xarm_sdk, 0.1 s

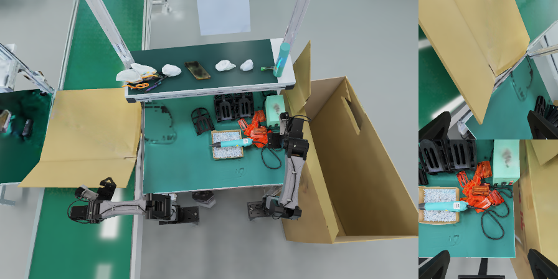R 275 -277 314, 46 1 -89, -1 -100 -2, 92. L 131 529 233, 74 15 -66, 63 -50 59, 92. Camera -116 7 1437, 34 3 -94, -7 -100 -5
right.set_servo_cartesian([274.7, -276.6, 314.4, -178.5, -27.5, -1.3])
right.set_gripper_position(850)
left.set_servo_cartesian([130.9, 528.9, 233.4, 138.2, -27.6, 74.1])
left.set_gripper_position(850)

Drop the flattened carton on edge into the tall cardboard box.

left.set_servo_cartesian([131.6, 568.4, 225.0, 130.8, -24.9, 84.2])
left.set_gripper_position(797)
